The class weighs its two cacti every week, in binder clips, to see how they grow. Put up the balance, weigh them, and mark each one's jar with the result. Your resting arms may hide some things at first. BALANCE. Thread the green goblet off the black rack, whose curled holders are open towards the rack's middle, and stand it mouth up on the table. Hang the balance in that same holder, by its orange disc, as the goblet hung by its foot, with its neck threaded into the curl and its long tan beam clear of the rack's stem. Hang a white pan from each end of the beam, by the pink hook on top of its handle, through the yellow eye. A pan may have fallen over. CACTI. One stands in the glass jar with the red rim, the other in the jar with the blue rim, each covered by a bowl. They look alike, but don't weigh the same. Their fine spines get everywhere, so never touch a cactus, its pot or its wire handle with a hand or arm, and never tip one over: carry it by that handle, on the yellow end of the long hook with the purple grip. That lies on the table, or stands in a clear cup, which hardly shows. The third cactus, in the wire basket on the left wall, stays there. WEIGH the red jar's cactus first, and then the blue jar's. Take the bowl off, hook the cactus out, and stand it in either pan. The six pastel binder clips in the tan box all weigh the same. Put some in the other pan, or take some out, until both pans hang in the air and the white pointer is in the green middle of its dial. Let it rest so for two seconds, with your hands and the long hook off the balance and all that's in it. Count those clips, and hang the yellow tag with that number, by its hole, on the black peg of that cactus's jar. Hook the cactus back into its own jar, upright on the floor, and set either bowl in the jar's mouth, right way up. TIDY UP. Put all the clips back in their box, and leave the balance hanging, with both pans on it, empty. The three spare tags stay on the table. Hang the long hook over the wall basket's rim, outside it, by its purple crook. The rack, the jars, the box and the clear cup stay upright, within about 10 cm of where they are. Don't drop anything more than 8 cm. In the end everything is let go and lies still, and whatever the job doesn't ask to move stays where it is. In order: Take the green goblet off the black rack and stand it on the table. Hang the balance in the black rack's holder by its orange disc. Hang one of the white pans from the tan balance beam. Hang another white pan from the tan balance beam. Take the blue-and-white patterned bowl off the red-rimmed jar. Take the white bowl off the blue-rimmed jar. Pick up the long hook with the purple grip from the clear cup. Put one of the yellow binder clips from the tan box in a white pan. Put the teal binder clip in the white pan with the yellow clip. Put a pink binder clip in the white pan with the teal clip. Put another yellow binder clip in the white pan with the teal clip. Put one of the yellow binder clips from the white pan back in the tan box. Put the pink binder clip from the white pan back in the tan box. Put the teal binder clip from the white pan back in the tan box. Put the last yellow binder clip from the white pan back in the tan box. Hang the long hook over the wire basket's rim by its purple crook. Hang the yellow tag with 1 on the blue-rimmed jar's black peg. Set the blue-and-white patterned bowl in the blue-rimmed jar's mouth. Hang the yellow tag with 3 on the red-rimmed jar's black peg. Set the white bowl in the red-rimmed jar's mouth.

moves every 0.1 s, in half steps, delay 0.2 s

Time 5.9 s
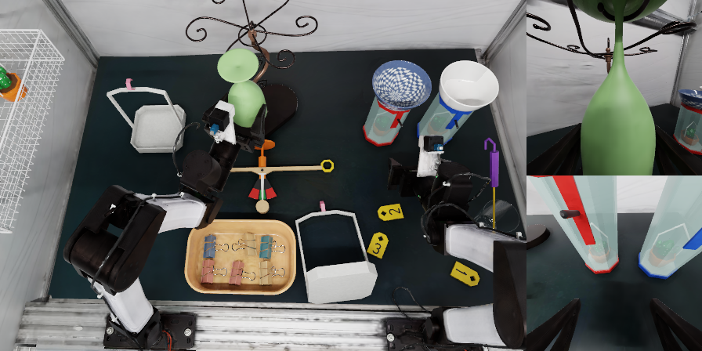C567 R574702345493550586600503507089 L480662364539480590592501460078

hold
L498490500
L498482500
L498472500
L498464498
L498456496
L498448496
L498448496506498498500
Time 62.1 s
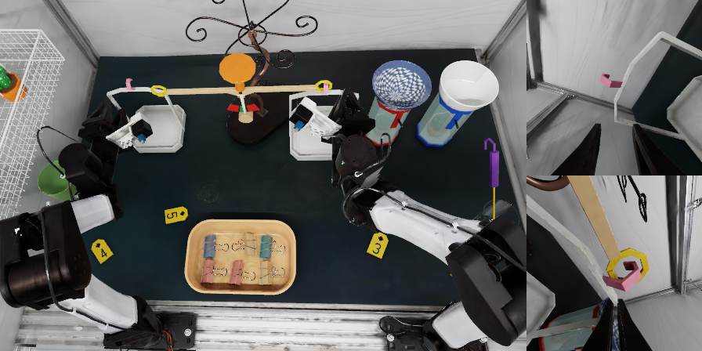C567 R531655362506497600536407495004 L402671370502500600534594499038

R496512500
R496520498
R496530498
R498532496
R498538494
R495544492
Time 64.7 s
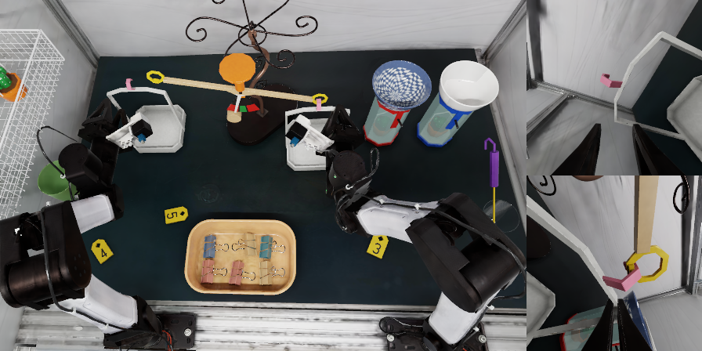C567 R529670362505498600536407496004 L402671370502500600534594499038

R502500500500500500527 L499498538500498502500
R502502500500500500519 L498500550
R500506500 L498510552
R499508484 L501520546494498500500
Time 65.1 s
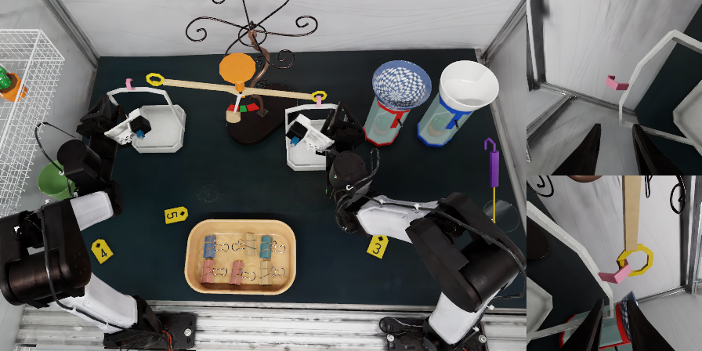C567 R529669362505496600537407495029 L401667374502497600533594502038

R498508470 L501522542494498500500
R498506452 L500522528494498500500
R498492444 L501522516494498500500
R501474438502500502511 L500520506494498500500
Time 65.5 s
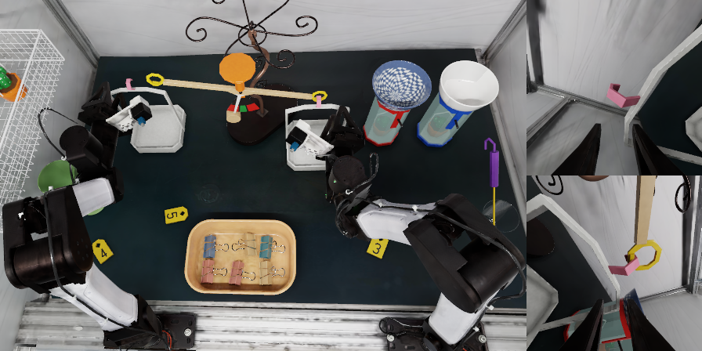C567 R528674358504500600535406499029 L401668380502497600533594502038

R503466436502500502511 L500520506494500500500
R506470447490496497506 L502518506494500500462
R509482459477492488500 L502518506494500500462
R514494473464488481500 L502514506496500502485
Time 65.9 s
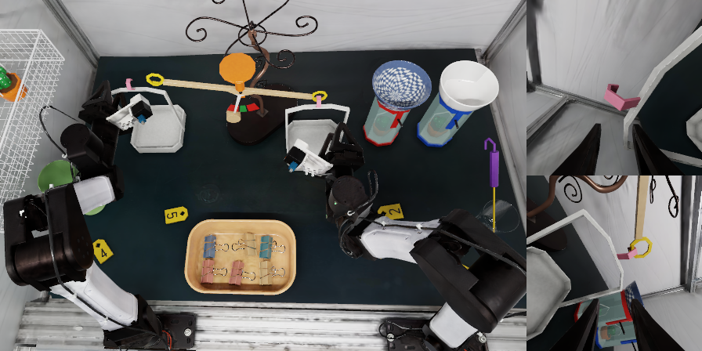C567 R528672348502501600535406500040 L401668380501499600533594501015

R512508477454482475500 L502504504
R519520485446480472500 L502504502
R523518490444478472500 L502504500
R532508494442480476500 L502504500
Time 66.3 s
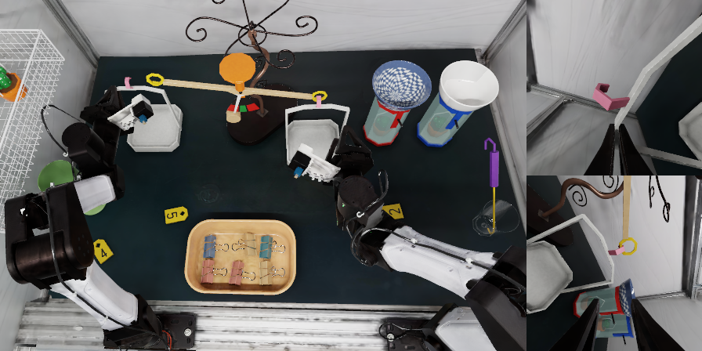C567 R530668344497515599527405515040 L401670381501500600533594500004

R537504491440478476500 L502504500
R550496492438480479500 L502504500
R560492492436480481500 L502504500
R568488491436482481500 L502504500
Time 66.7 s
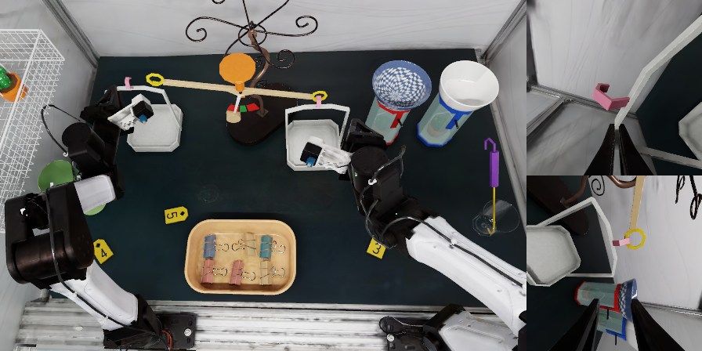C567 R536664347493538592518409539040 L401670381501500600533594500004

R567486489437482483500 L502504500
R549502482445482486500 L500504500
R549514484443484486500 L500504500
R553518484443486486500 L500506500
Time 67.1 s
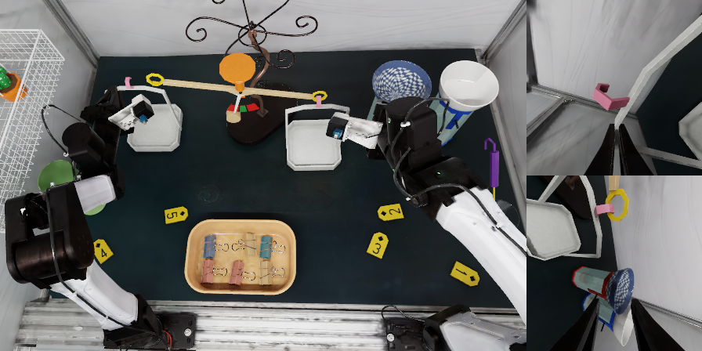C567 R549656351494559580512420559040 L401669381501500600533595500004

R549506488449488490500 L500504500
R549504490453492491500 L500504500
R539510483455492491500 L500504500
R533514484457492493500 L500504500
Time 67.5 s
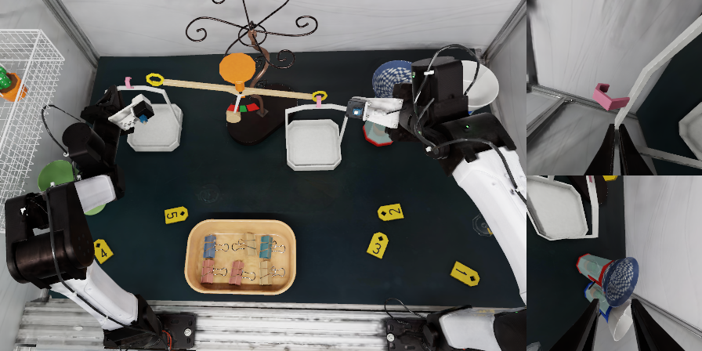C567 R558654355496574568508433574040 L401669381501499600533595500004

R529516480459492493500 L500504500
R522512472470492496500 L500504500
R516516473472494496500 L500504500
R510518473472494496500 L500504500
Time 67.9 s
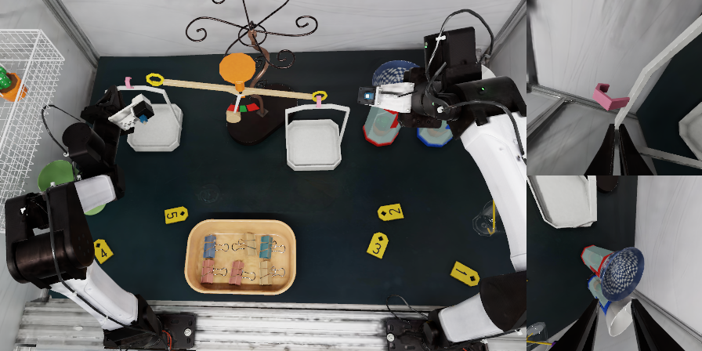C567 R562655357498582557506443582040 L401669381501499600533595500004

R511516483473494494500 L500504500
R513518485473496494500 L500504500
R517520483473496494500 L500504500
R519516483473498494500 L500504500
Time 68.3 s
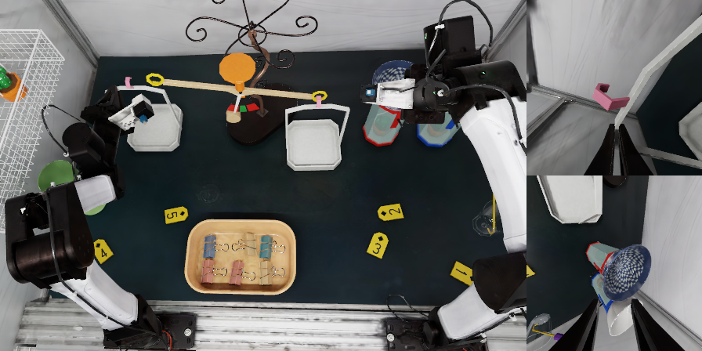C567 R562657358499586551504449586040 L401669381501499600533595500004

R516512479478498496500 L500504500
R512508475482498495500 L500504500
R510506471486496497500 L500504500
R508502475488496497500 L500504500
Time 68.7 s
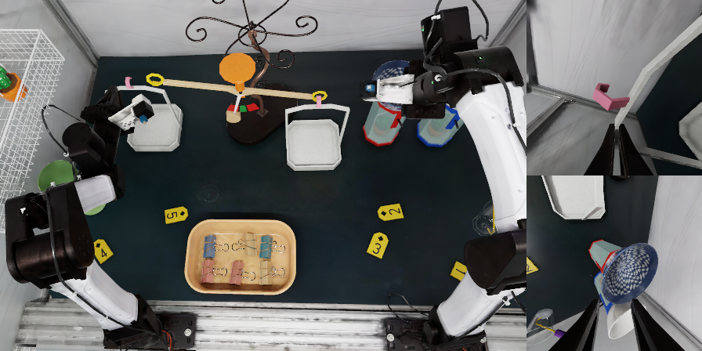C567 R563659359501589545503455589040 L401669381501499600533595500004

R508500477490496499500 L500504500
R508500479490498499500 L500504500
R507502481492498499500 L500504500
R503502486494498500500 L500504500
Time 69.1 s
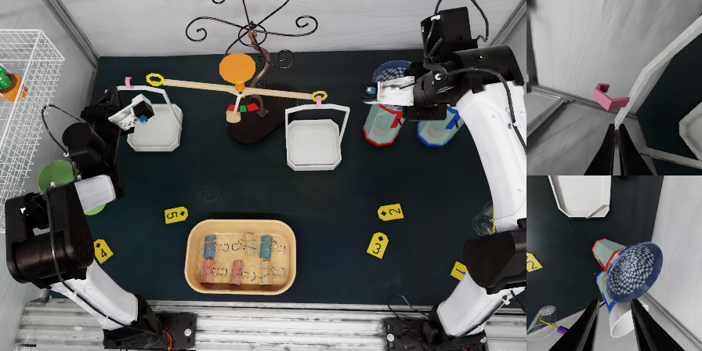C567 R564659357501590543502457590040 L401669381501499600533595500004

R499504492 L500504500
R500502496
L500504500
hold
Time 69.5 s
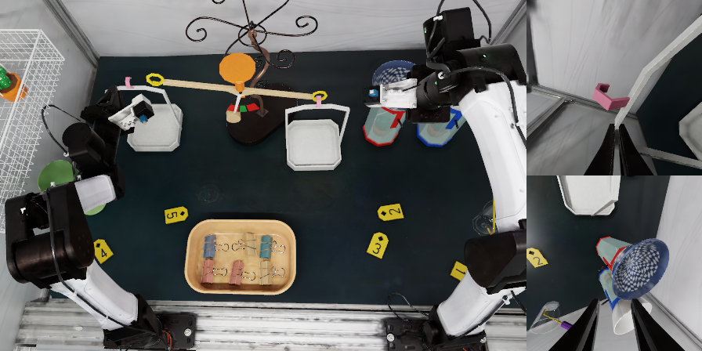C567 R565659355502591541502459591040 L401669381501499600533595500004

L500504500
hold
hold
hold
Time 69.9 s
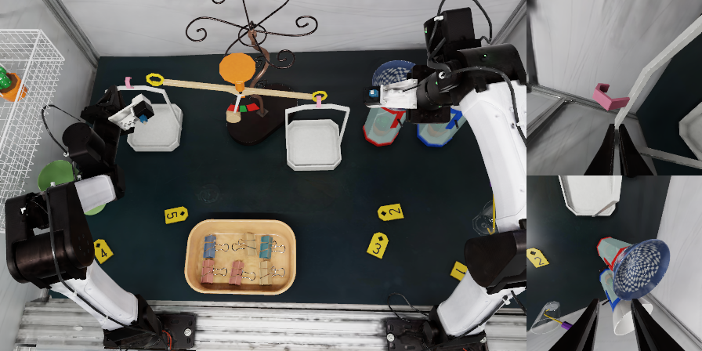C567 R565659355501591540502460591040 L401669381501499600533595500004

L502482498
L504462496500498498497
L517438483504490500497
L530416466508482499497
L538404445512480501497
L537394431516482499497
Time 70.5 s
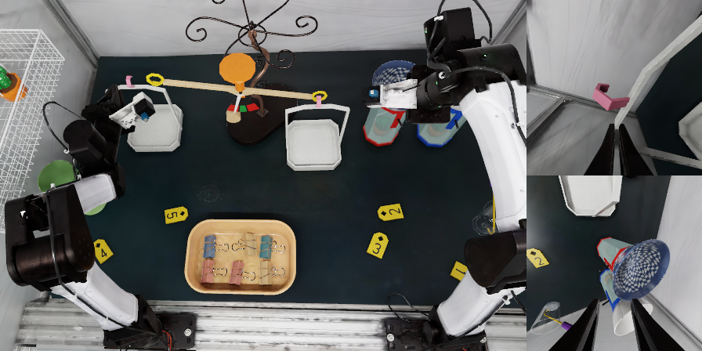C567 R565659355501591540502460591040 L404669380498504600532595497004

L517394437522482498497
L513392433524484498497
L519396428524486496497
L521404432522490496497
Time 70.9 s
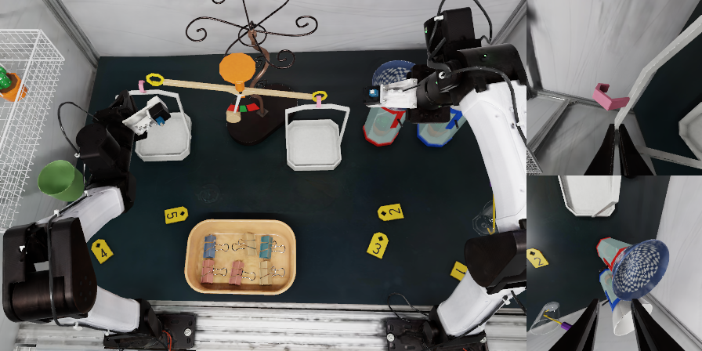C567 R565659356501591541502459591040 L412663372494506600529596496004

L527402428522494494497
L524404424522494494497
L523414428520494495497
L527416428519498493497
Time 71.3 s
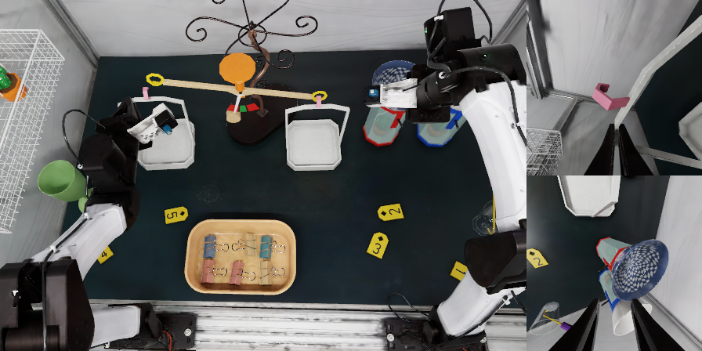C567 R565659356501591541502459591040 L419658361493507599528596495004

L529420426518498493497
L523428430515498491497
L527426434517500489497
L522430444517498487497
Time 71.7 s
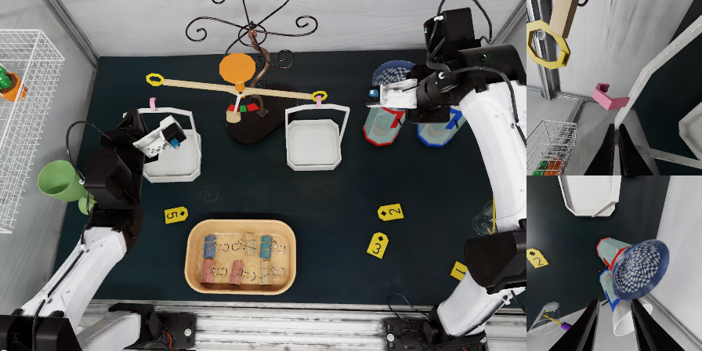C567 R565659356501591541502459591040 L425654352495508600527596494004

L522436450517500485497
L513440459517498485497
L499442482519496485497
L492444499521494482497
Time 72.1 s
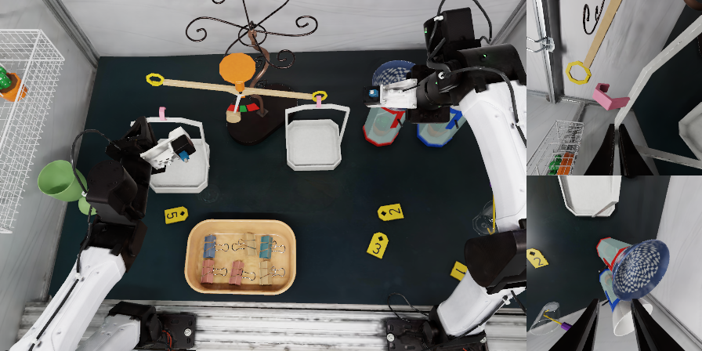C567 R565659356501591541502459591040 L431651346498510600526596491004

L491440509523494482497
L491432509527496482497
L491416509531496482497
L491404509535496481497
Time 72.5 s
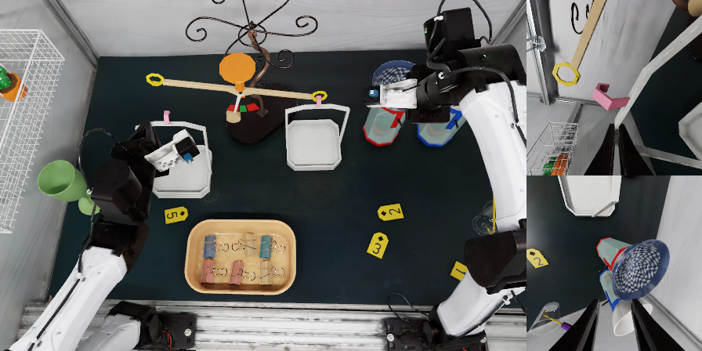C567 R565659356501591541502459591040 L431656347497516599526596486004

L491398513537496481497
L491394515539496481497
L491394511539498481497
L490394505539498483497
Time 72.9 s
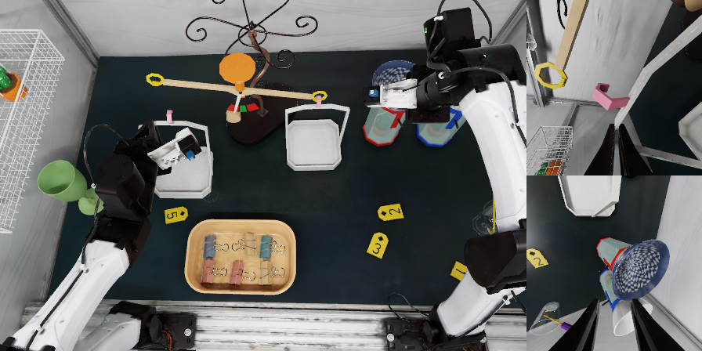C567 R565659356501591541502459591040 L432657349497517599526595484004

L490394501539498483497
L490394499537496483497
L490396499537498483497
L490398499537498483497
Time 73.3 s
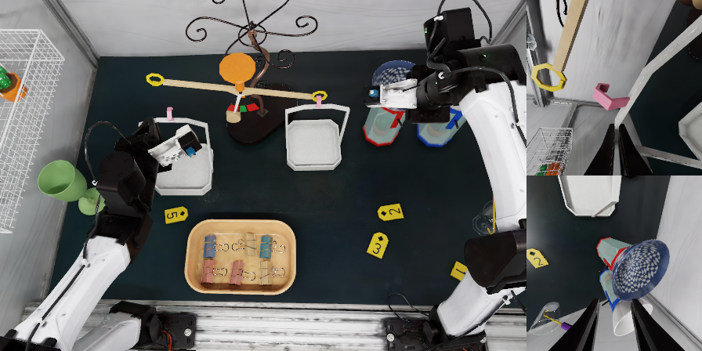C567 R565659356501591541502459591040 L431657350497516599526595485004

L492406497535498483497
L496422494527498488497
L500446494519500493497
L500470498512500495497
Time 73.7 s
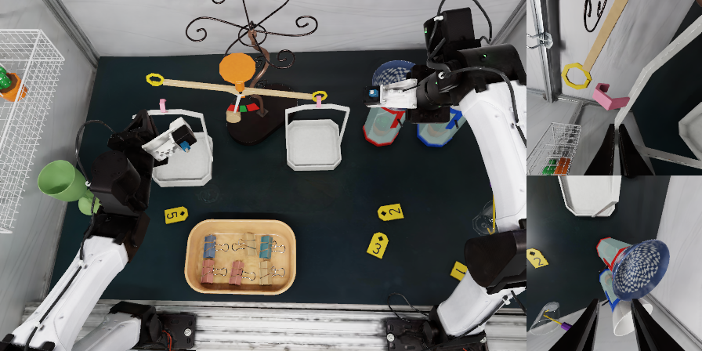C567 R565659356501591541502459591040 L430648350496506600532595496004

L500492500
L500504500
L500510500
L500510502
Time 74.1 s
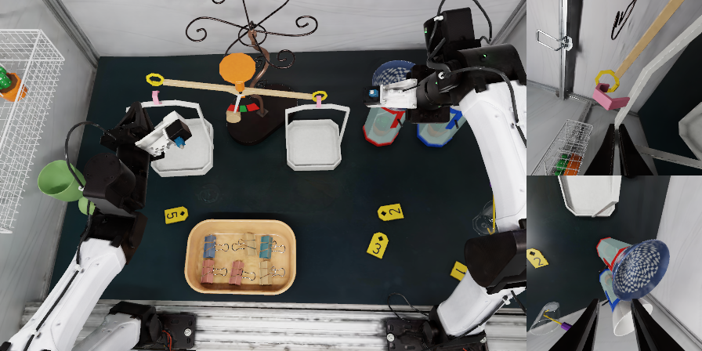C567 R565659356501591541502459591040 L430643350496499600534594502004

L500510500
L500510500
L500510500
L500510500
L500510500
L500510500
L496512506
L493514511498500498497
L489516513498500496497
L493510515
L497502516504500494497
L499496516504500496497
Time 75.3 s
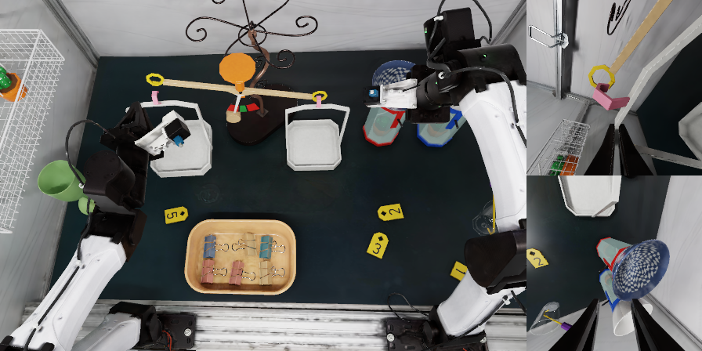C567 R565659356501591541502459591040 L429645352495502600534594500004

L499492512
L498486506506500498497
L500480504506500498497
L500480504506500498497
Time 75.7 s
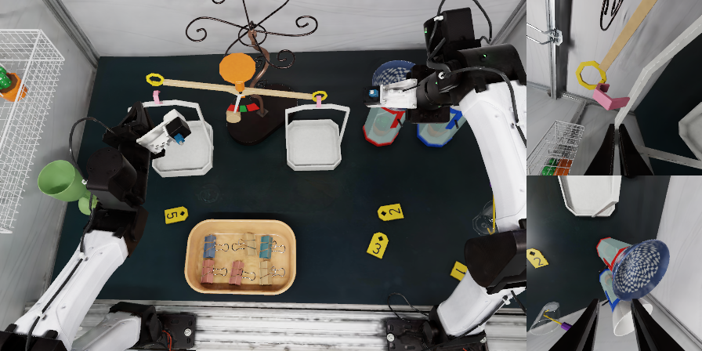C567 R565659356501591541502459591040 L429647353495503600535594499004

L500482504506500498497
L500482504506500498497
L500484504506500498497
L500486502
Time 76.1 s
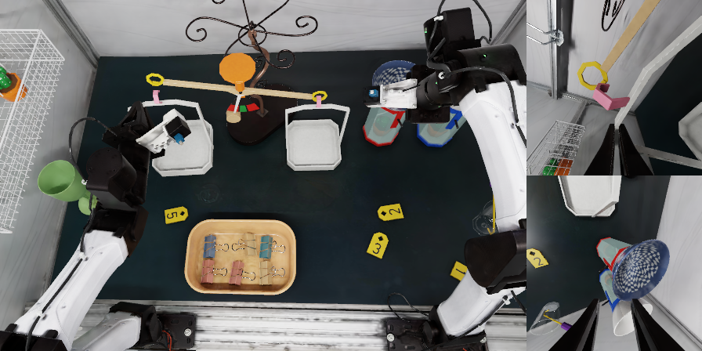C567 R565659356501591541502459591040 L429646353495502600535594500004

L500490502
L500494500
hold
hold
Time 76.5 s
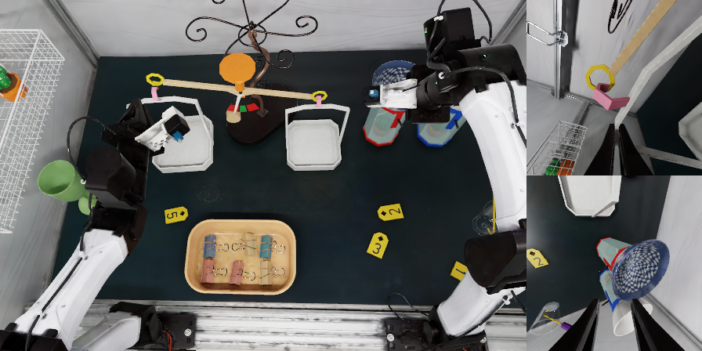C567 R565659356501591541502459591040 L429645354495500600536593502004

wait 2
L500500500
L500496502
L500492504
L500492504
hold
L500508502
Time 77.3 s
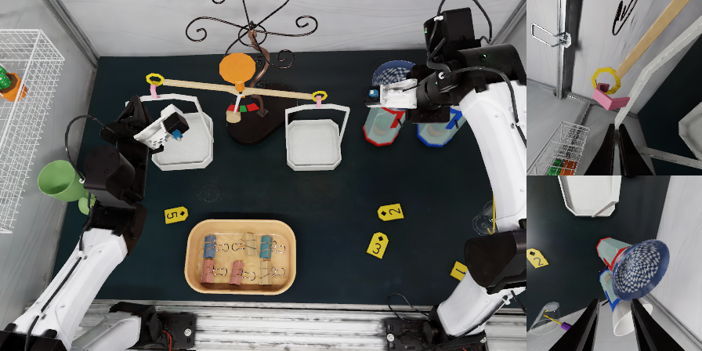C567 R565659356501591541502459591040 L429642354496498600536593504004

L501514508494500500497
L499514516494500500497
L500512522494500500497
L500510524
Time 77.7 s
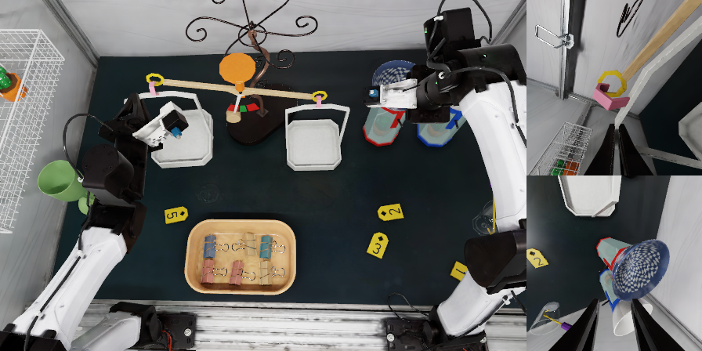C567 R565659356501591541502459591040 L429642355496498600536593503004

L500506522
L500504522
L499504514
L501502508
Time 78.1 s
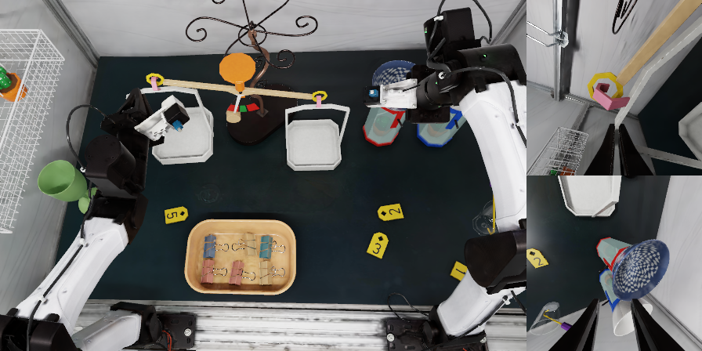C567 R565659356501591541502459591040 L429643359495500600536593501004

hold
hold
L500508500
L500520500
L500530500
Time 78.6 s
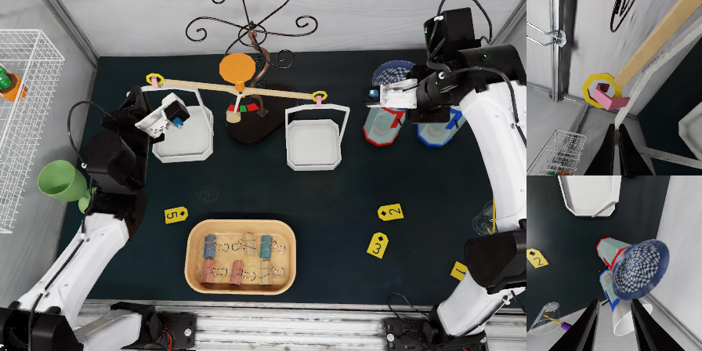C567 R565659356501591541502459591040 L429643360495500600536593502004

L500542498
L496554496
L492558497
L490556499496504500497
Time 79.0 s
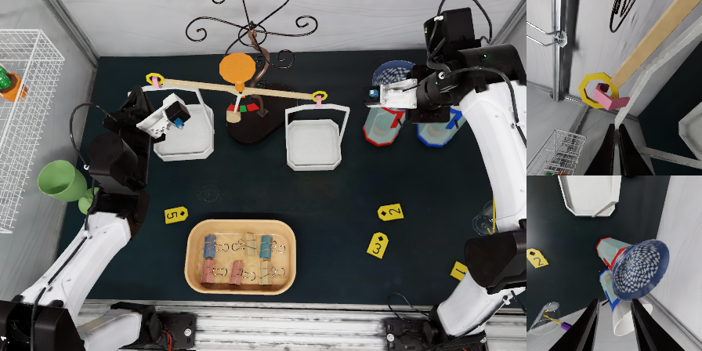C567 R565659356501591541502459591040 L429646360496499600536593503004

L492556503496506500497
L494548500496504500497
L498550502494504500497
L498548502494506500497
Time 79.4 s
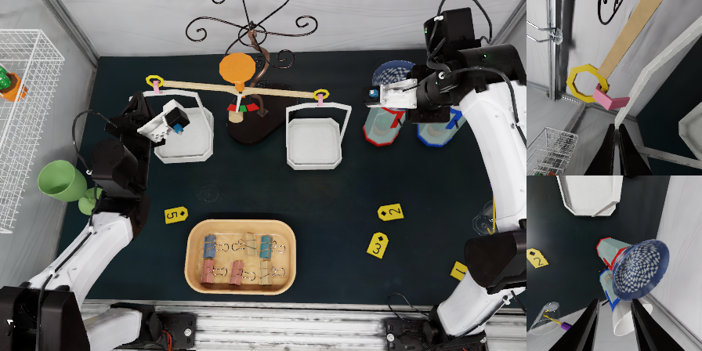C567 R565659356501591541502459591040 L427650361497497600537593503004

L498550502492506501497
L498548500490504501497
L500548498490504501497
L500550500490504501497
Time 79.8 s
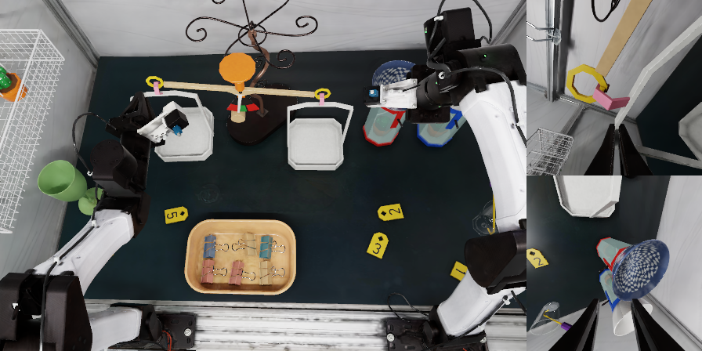C567 R565659356501591541502459591040 L427652363500496600537593504004

L498556502490504501497
L498558500488504501497
L498552498488504501497
L500544494490502501497
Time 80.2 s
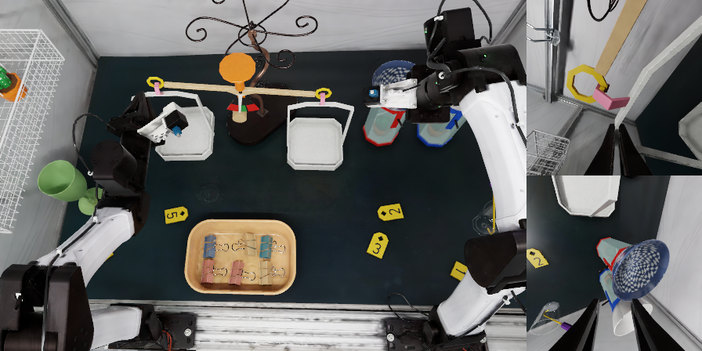C567 R565659356501591541502459591040 L426654364502496600537593504004

L500540494490500501497
L499542492488500501497
L499544492488500501497
L500544494488500501497
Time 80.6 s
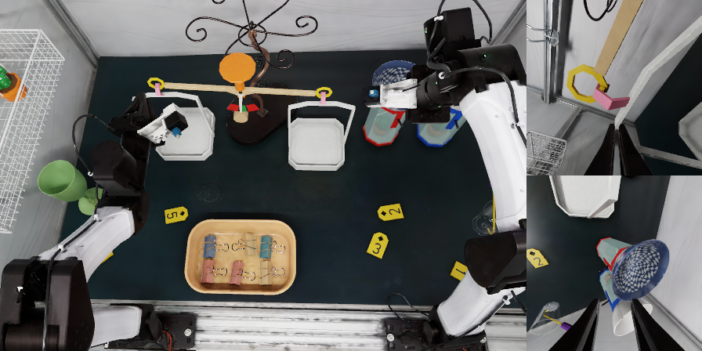C567 R565659356501591541502459591040 L426654364503495600537593504004

L500540494488500501497
L500526498492500501497
L500514498
L500510500
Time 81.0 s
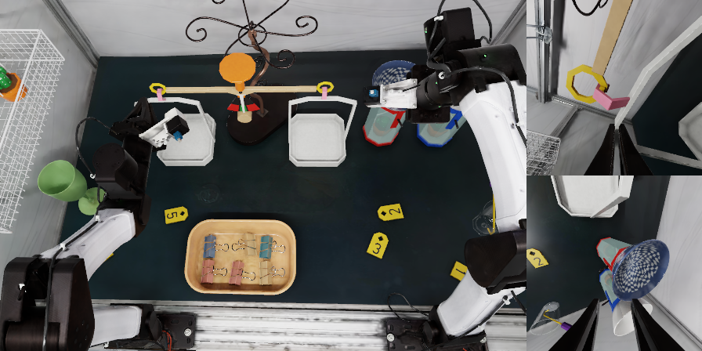C567 R565659356501591541502459591040 L426658363503498600537593501004

L500508500
L500508500
L500506500
hold
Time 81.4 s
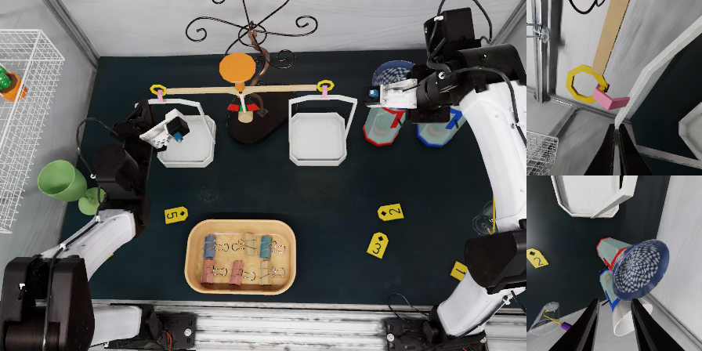C567 R565659356501591541502459591040 L426659363503500600537593499004

hold
hold
hold
hold
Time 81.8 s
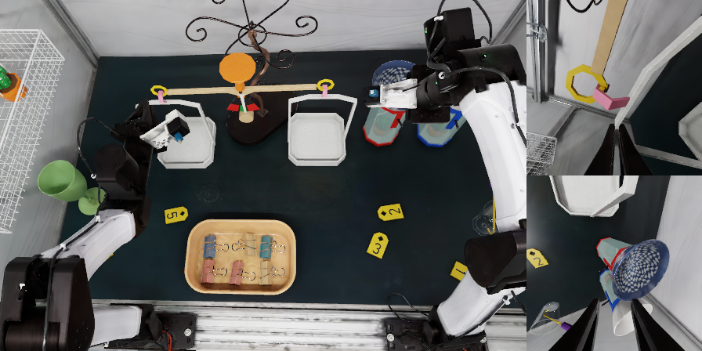C567 R565659356501591541502459591040 L426659363503500600537593499004

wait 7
R494516504 L500498500500500502527
R489532511502500502500 L500498500500500502527
R487544517 L500498500500500502519
R488542525508502503500
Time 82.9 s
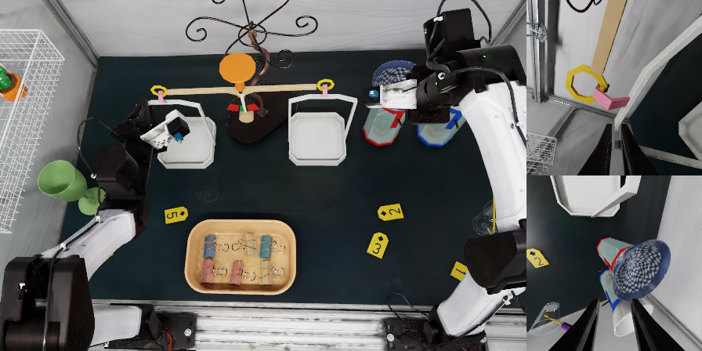C567 R565661355501592540501460592040 L426660363503500600537593499029

R488530531510502503500 L501500486
R488524533510502503500 L500500472
R488508529510500503500 L499498454
R490506523508500503500 L498484448
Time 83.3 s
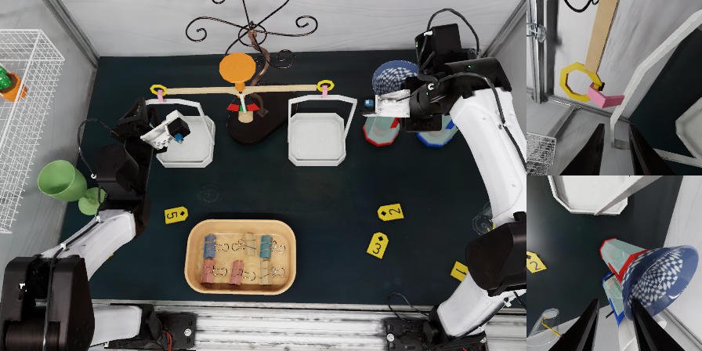C567 R564669357501592539502461592040 L426662362503502600536593497029

R491506515 L499476460506500500500
R491506511 L499480466
R491504509 L500488472
R491504509 L500494472
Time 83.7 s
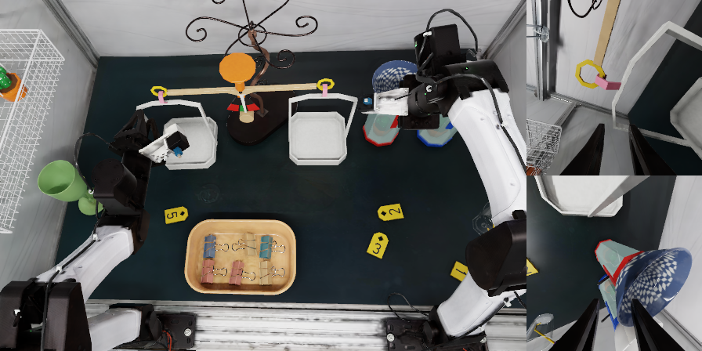C567 R564669359501591542502458591040 L426660355503501600536593498029

R492504507 L500490476
R492504505 L498490478
R492506503 L498490478
R494506500 L498490476
